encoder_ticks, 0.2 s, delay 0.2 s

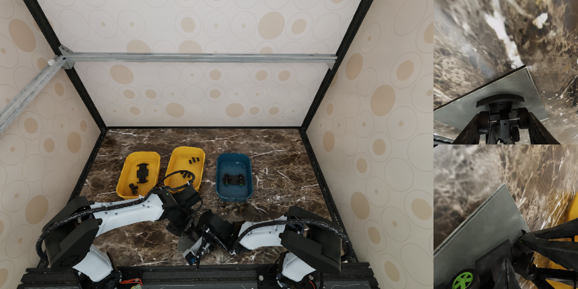R joints 65 89 30 12 -3 -79, 146 23 22, 24 64 -73, 49 57 66, 0. L joints -53 93 54 -41 6 -114, 170 52 31, 2 -20 -98, 87 -48 12, 51. Camera -116 -44 866, 65 -2 -76, -2 -100 2
2785,3064,2386,2186,2014,1150,0,1446,3107,2659,1585,2115,755,51

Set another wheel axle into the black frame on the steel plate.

2782,3082,2380,2165,2014,1155,0,1455,3104,2651,1585,2116,768,47
